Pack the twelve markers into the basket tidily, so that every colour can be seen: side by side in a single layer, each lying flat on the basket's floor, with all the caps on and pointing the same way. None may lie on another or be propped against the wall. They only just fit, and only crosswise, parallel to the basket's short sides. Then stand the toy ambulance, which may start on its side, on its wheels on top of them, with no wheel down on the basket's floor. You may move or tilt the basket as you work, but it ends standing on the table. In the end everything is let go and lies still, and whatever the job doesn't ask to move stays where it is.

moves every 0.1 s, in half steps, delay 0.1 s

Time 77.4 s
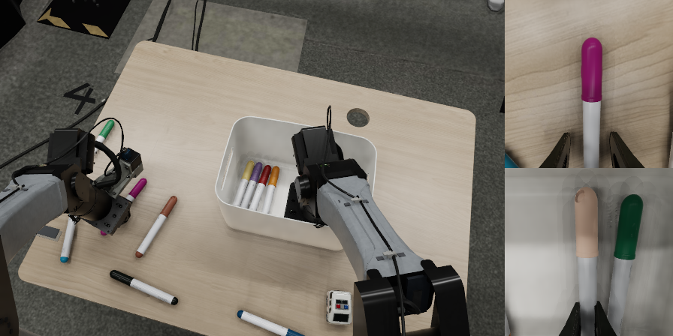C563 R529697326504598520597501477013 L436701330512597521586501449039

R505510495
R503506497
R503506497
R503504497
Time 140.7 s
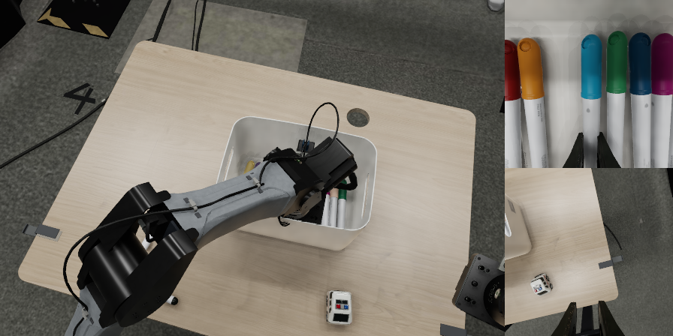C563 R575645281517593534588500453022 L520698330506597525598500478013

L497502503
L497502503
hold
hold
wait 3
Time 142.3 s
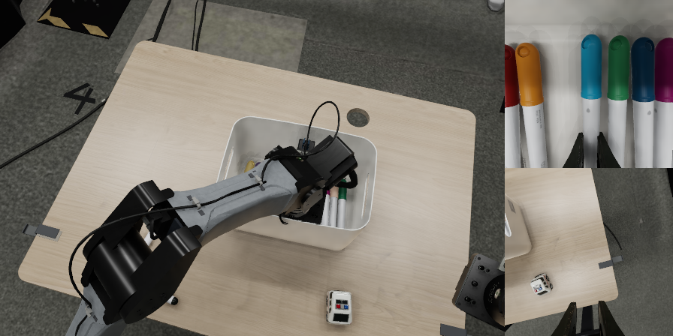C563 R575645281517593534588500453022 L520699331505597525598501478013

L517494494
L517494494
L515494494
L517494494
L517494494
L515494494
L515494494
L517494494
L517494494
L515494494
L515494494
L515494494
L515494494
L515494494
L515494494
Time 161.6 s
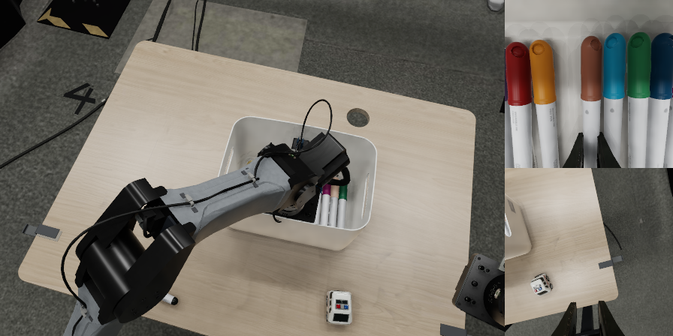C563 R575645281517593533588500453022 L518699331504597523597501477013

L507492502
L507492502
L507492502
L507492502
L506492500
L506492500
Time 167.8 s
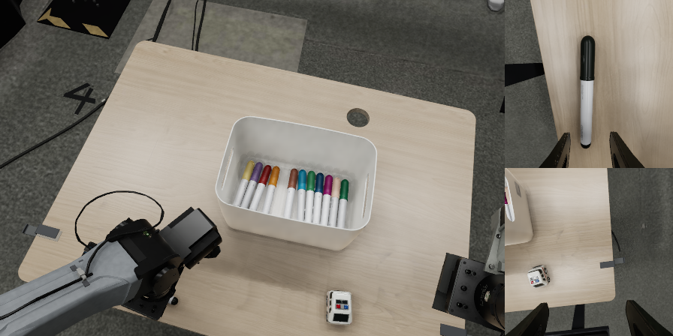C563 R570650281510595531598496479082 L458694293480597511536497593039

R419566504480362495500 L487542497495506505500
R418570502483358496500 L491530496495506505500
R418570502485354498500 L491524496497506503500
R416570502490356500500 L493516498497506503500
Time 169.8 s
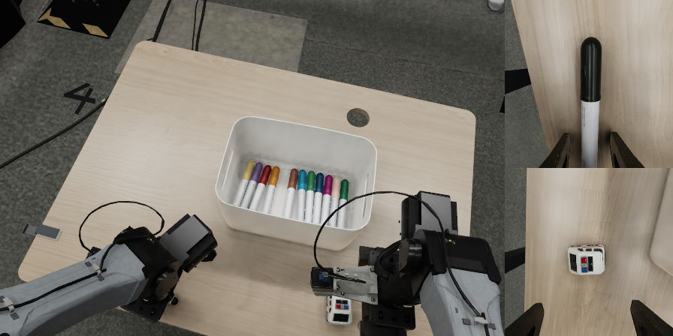C563 R544679284478597503511499599082 L456701293478597510538500592039

R493508496497498505500
R493508496497498505500
R493508496497498505500
R493508496497498505500
R495508495497498505500
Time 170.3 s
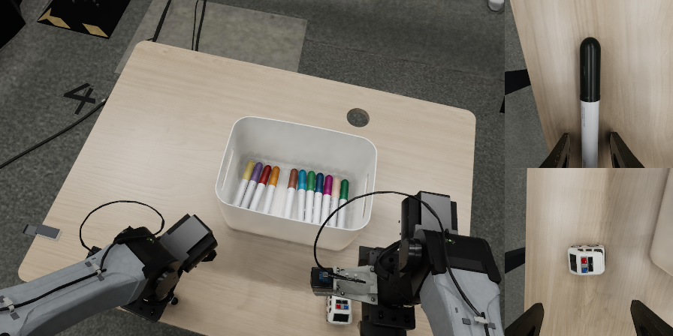C563 R544679283477597503511500599082 L456701293478597510539500592039

R495506497
R498502499
hold
hold
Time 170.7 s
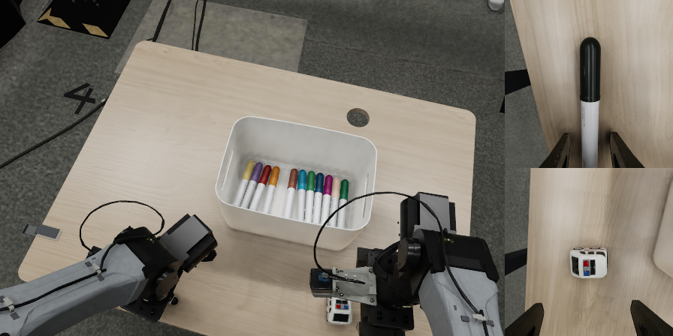C563 R543680283476597502510501600082 L456701293478597510539500592039

R492524500500504502500 L500500498500500500461
R484548504 L500502498500500500461
R479564499496508501500 L500502500500500500486
R475568498494510501500 L500500500500500500488
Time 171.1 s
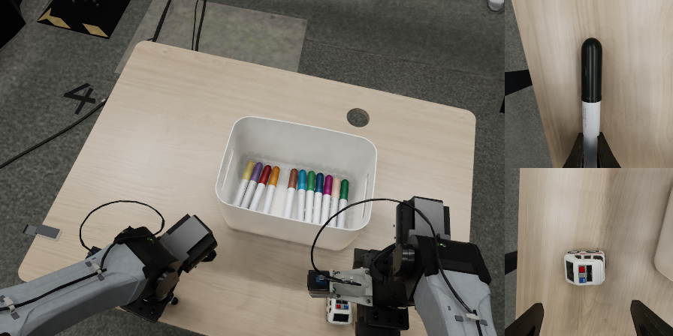C563 R542686284476597504510498600082 L456701292478597509539500592013

R479560497494510501500 L513470511505500495488
R483550496494510501500 L525442525512500489488
R487538497496508501500 L541408533513514486490
R491530498496506501500 L557388537513528486490
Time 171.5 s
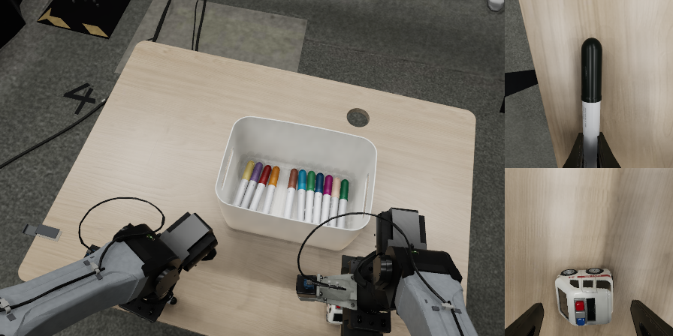C563 R539696284476597504512499599082 L457695293478597510540500592013

R493522498498506500500 L578378540508552490490
R493518498 L596374544504570493490
R493510498 L607370548504578493490
R495506497 L606374546503580495490
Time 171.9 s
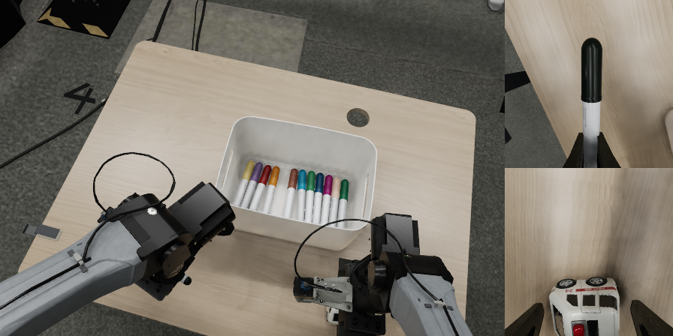C563 R539699284476597504513500599082 L469676301485597516564497577013

R496502499 L613378548503580497490
R496502499 L619382549505580495490
R496502499 L628398552505584497490
R496502499 L632410552505586497490
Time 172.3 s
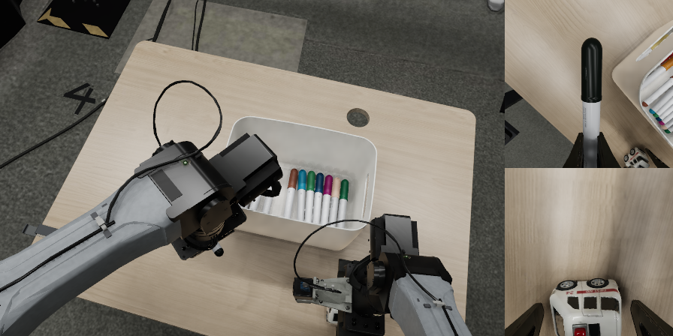C563 R539699284476597504514500599082 L487657310493597523588496547013

R496502501 L641436553506586499490
L643456553506584499490
L631476546504572499490
L616486537504562499490
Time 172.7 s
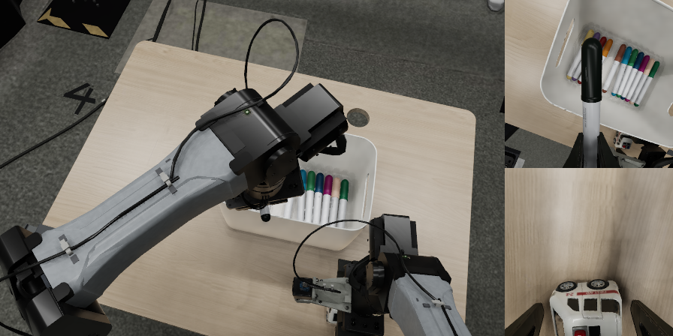C563 R539699284476597503514500599082 L509651322501597526600496509013

L595496526506554499490
L583502519507550496490
L562504507505540497490
L550502504503530495490
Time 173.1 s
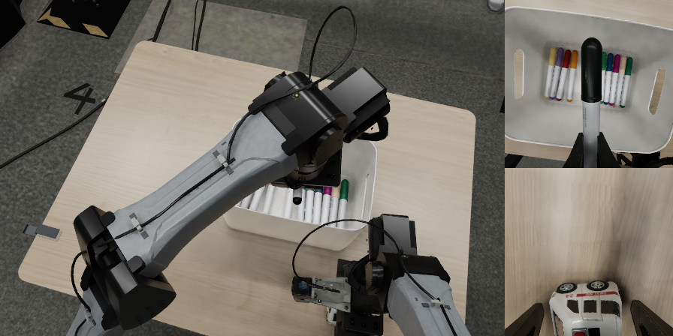C563 R538699284476597503515500599082 L521653328505596527599498486013

L526506498500518498490
L511512493496510501490
L506508492496506499490
L506506490496504499490
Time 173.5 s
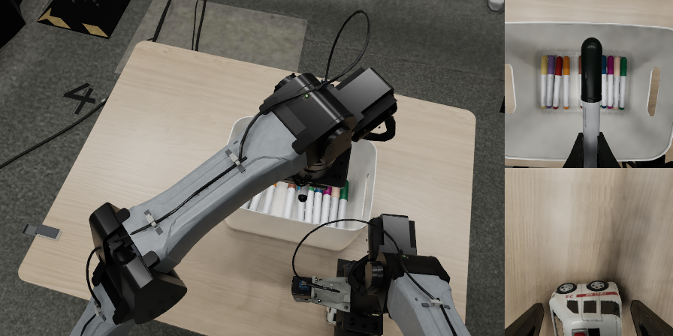C563 R538699284476597503515500599082 L522656328505596527598500479013

L510502489
L512500489
L512500489
L512500489
L512500489
L512500489
L512500489
L512500489
L508500492
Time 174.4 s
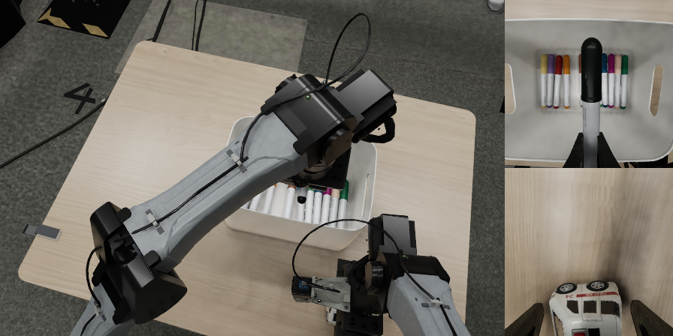C563 R538699284476597503515500599082 L522656328506596526598500479013

L505500495
L503500495
L503498495
L501498496
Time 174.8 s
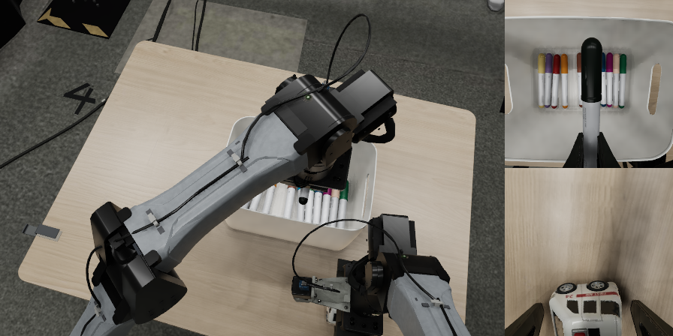C563 R538699284476597503515500599082 L523656328506597525598499479013

L501496498
L501496496
L501496498
L501496498
L501496498
L501496498
L501496498
L501496498
L501496498
L501496498
L494514501
L489534505
L469562508497500503490
L457564511
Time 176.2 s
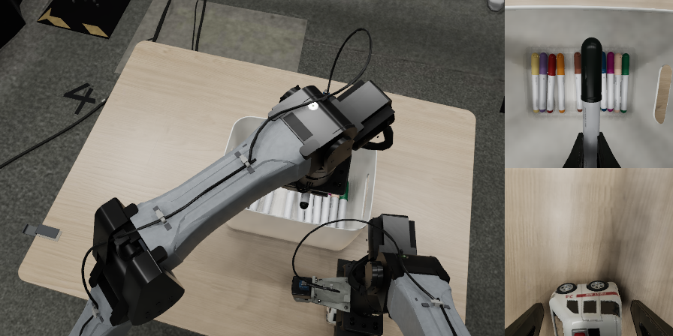C563 R538699284476597503515500599082 L523667328505597523598501478013

L449570517500502500490
L443576520
L456578513
L468576506
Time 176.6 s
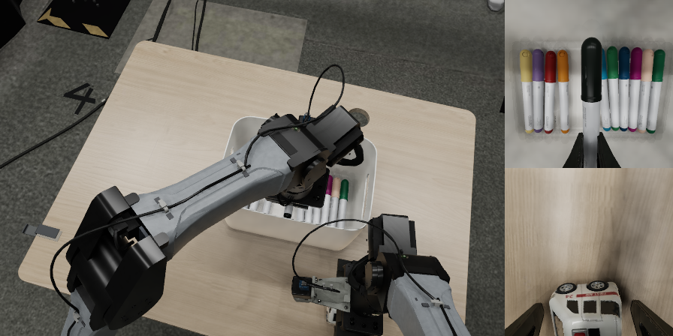C563 R538699284476597503515500599082 L517685331504597523598501478013

L482556502
L488542503
L491528504
L489524505
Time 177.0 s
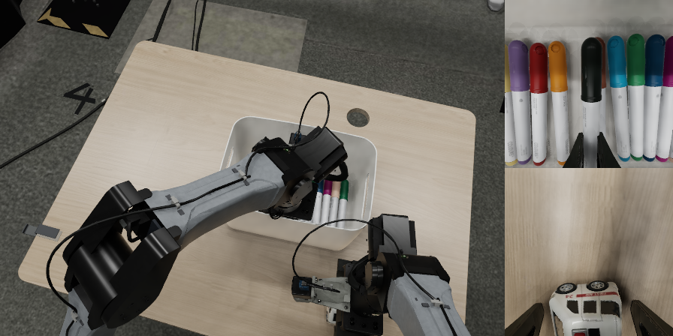C563 R538699284476597503515500599082 L516694331506597523597500477013

L489514505
L488510503
L486508501
L486510501
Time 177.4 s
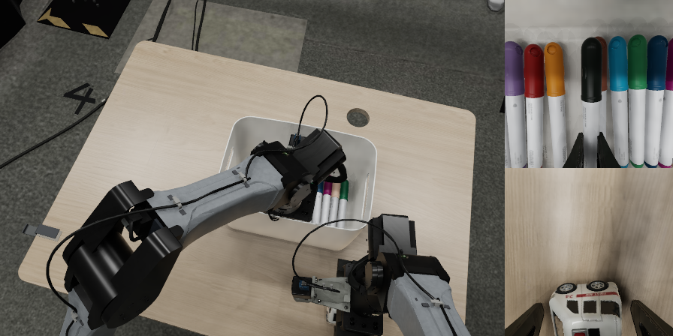C563 R538699284476597503515500599082 L516695331506597524597500477013

L486508501
L486508501
L486508501
L486510501
L486508501
L486508501
L486508501
L486510501
L486508501
R500500498498500500460 L492508500499500502514
R500500500500500500460 L500508500499500502509
R500500500500500500460 L510470508503500497506
R500498500500500500460 L520430516506500490500
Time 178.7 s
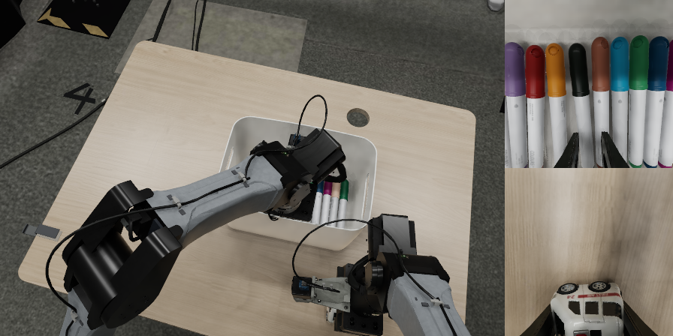C563 R538699284476597503515501599056 L516695331506597524597500477022

R500498500500500500460 L518396516508500490500
R500498500500500500460 L518372514510500489500
R502466516506500500490 L500346508510500489500
R504434532514500499490 L490318509511500487500
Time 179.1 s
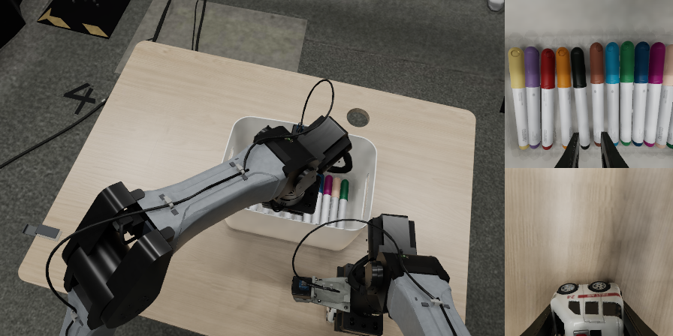C563 R538699284476597503515501599056 L516684330503598522597502477022

R502402534518500498490 L443334502511502487500
R501380529518502498490 L396366497512504489500
R499358523518504498490 L359394490511506493500
R498342525518504498490 L351412481507508496500
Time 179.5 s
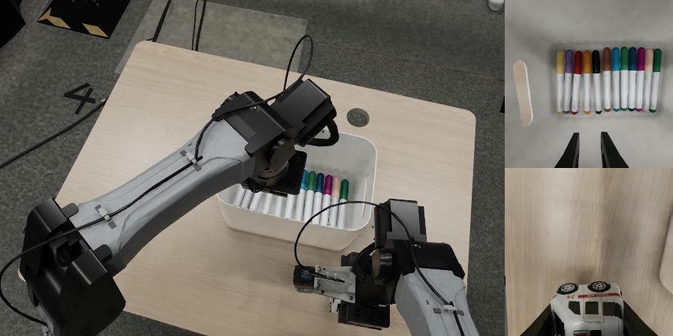C563 R538684286476597505515498599056 L502662330507596525597499477022

R496338540516506496490 L354424477509508496500
R492346551514508497490 L355428474509508496500
R488366577513510495490 L355436470510504498500
R489388596509512496490 L355442470512502497500
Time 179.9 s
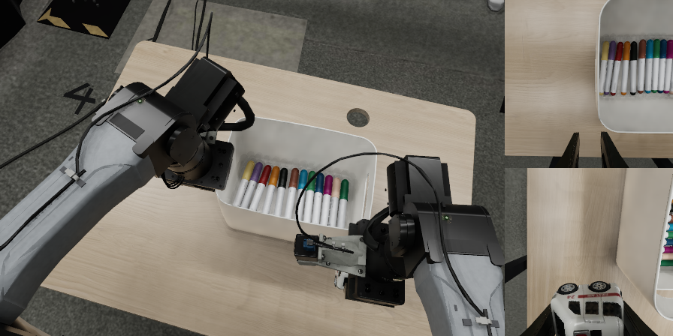C563 R536657294476596512515491598056 L476651327508595529598498478022

R488422618509514494490 L356452470512496499500
R489448630509514494490 L361456471511492501500
R491474620505512495490 L376466473509490502500
R494486607503512495490 L389476476509490502500
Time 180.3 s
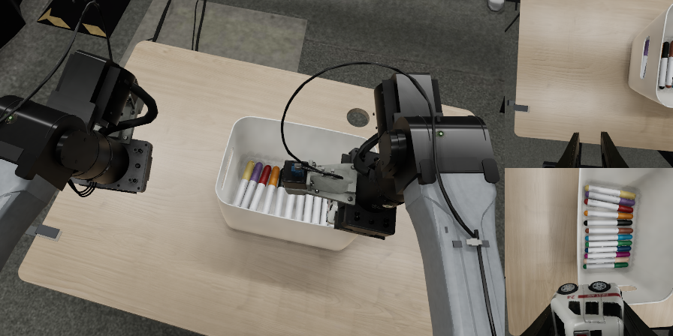C563 R532647316478596517519487597056 L451644324505593535599499487022

R497496585505510495490 L410490477507492502500
R498502573507510494490 L427498479507496502500
R501508547503508495490 L452504483506500500500
R504508532501508496490 L468504487506502500500
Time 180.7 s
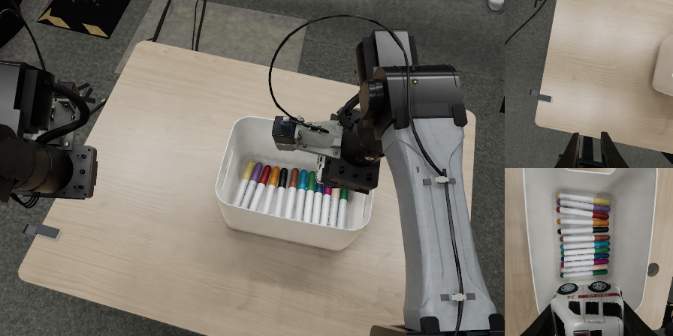C563 R530649329479596519521485597056 L437644321501593537600501495022

R513516509497508495490 L488504495502504500500
R517522496493508496490 L500506500500506500500
R517518494493508496490 L504502501
R516510496495506497490 L504502499
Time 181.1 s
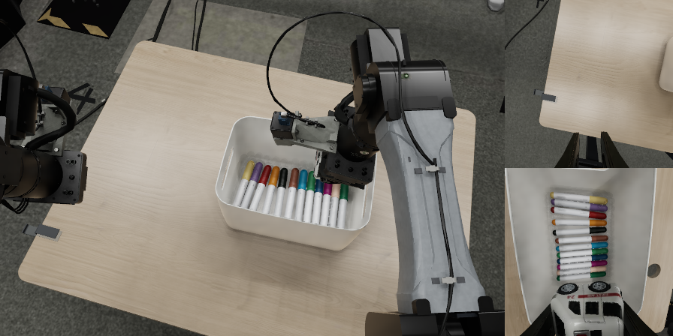C563 R530652329479596516522488597056 L436645321501593538600501493022

R516504498499506496490
R514504499499506496490
R514504499499506496490
R514500499499506496490
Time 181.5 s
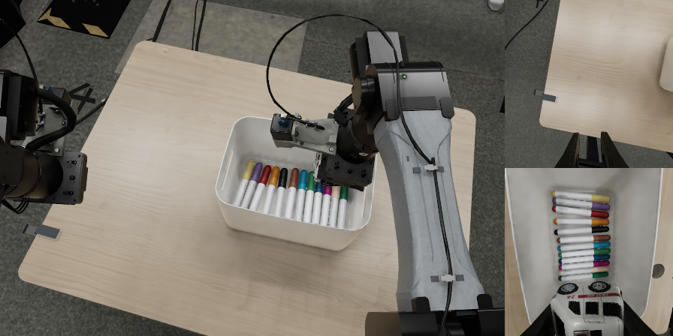C563 R530652329479597516523489597056 L436645321501593537600501493022

R516500498499506496490
R516500498499506496490
R514500499499506496490
R514500499499504496490
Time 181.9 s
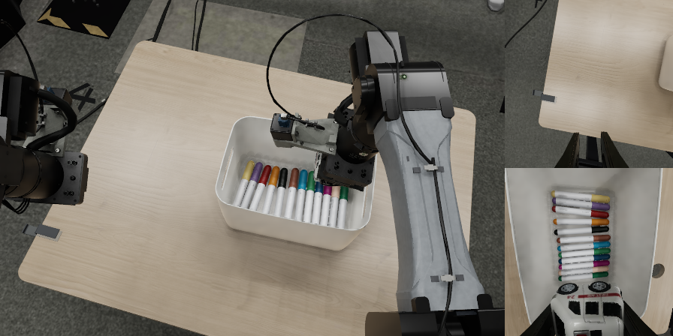C563 R530652329480597516523489597056 L436645321502593537600501492022

R514500499499504496490
R516500498499506496490
R516500498499506496490
R514500499499504496490
R514500499499504496490
R514500499499504496490
R514500499499504496490
R514500499499504496490
R512500499
R510498500
R508498500
R507498502
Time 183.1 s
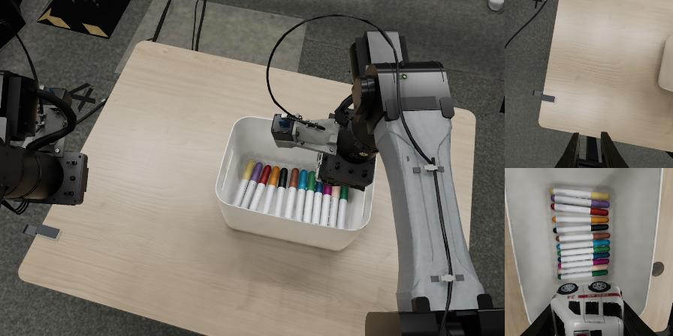C563 R531652329481597516523489597056 L436645321502593538600501492022

R505498503
R502498501
R502498501
R502508501498526500490
R500520502494550501490
R500530500493576504490
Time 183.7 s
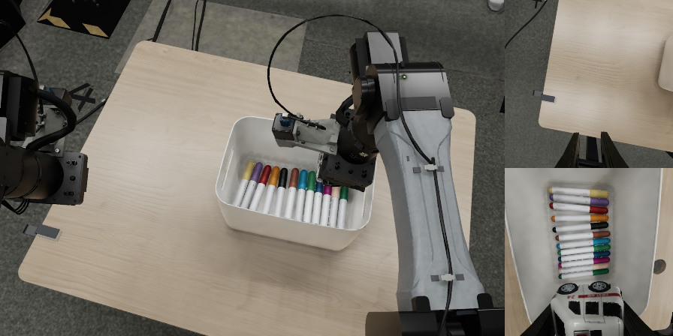C563 R532655330483597515532491594056 L436645321502593538600501492022

R497526495493592504490
R492516492495600505490
R490508492500604506490
R492508494504606507490
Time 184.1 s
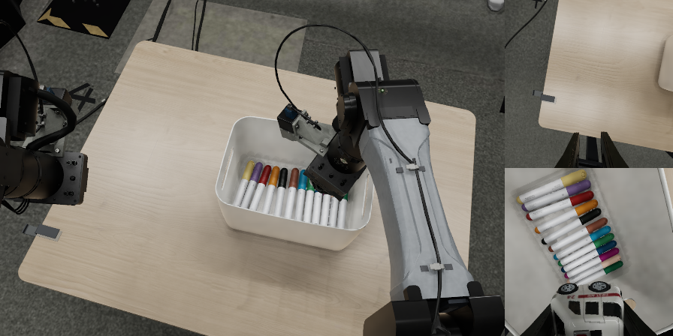C563 R532664330490598516570496571056 L436645321502593538600501492022

R494510493504608507490
R494512493506608507490
R495514495508608506490
R495514495510608508490
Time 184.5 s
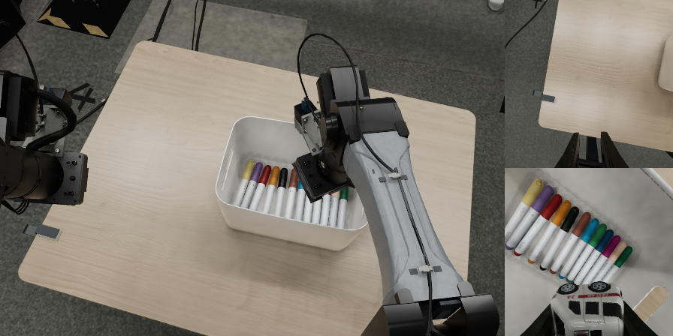C563 R530671330497598518596498527056 L436645321502593538600501492022

R499514496513608509490
R500534498518584506490
R500556498521558503490
R500562492518532500490
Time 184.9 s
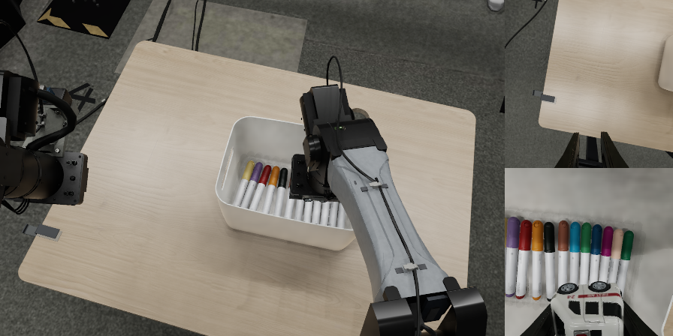C563 R529681331503597525599501483056 L436645321502593538600501492022

R501556489514516497490
R502532493512508497490
R501516498510504498490
R498506500508502498490
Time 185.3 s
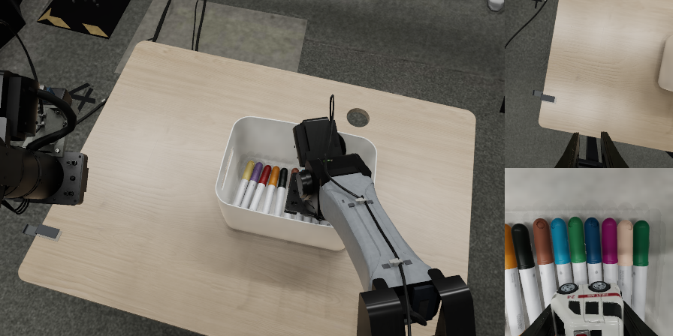C563 R530692330505596527597501477056 L436645321502593538600501492022

R498502500508502498490
R498498500505500497490
R498494499
R498492499
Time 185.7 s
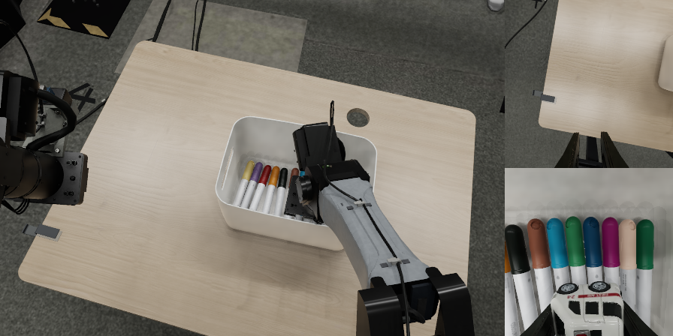C563 R530693330505596528597502476056 L436645321502593538600501492022

R498492499
R498492499
R498492499
R498494499
R498494499
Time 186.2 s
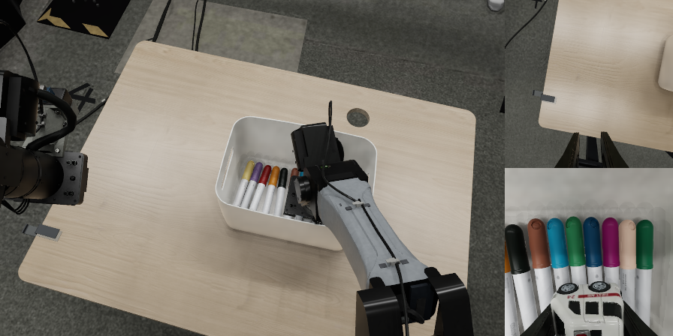C563 R530693330507595529597500476056 L436645321502593538600501492022

R498494499
R500494498
R500494498
R498494500
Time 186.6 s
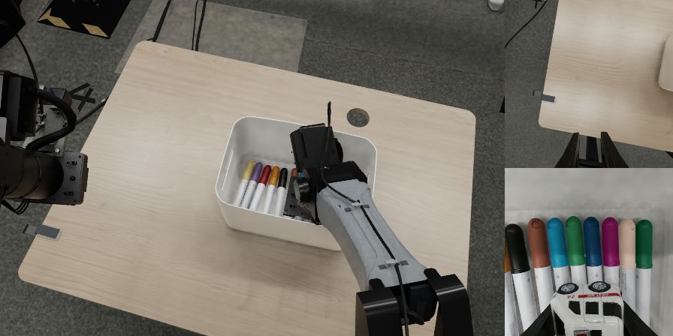C563 R530693330507595529597500476056 L436645321502593538600501492022

R498494500
R498494500
R498494500
R498494500
R498494500
R498494500
R499494502
R500494502
R500494502
R500494502
R500494502
R500494502
R500496502
hold
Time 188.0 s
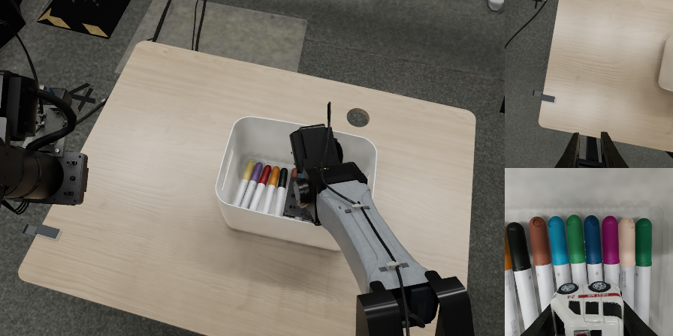C563 R529693329507595530597500477056 L436645321502593538600501492022

hold
hold
R500500500502500501516
R500500498502500501516
R499498496500500500514
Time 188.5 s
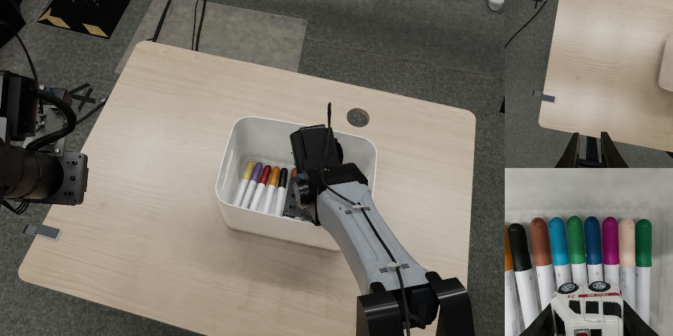C563 R529693329507595530597501477070 L436645321502593538600501492022

hold
R497460511507500502500
R494420524513500503500
R496386524513500503500
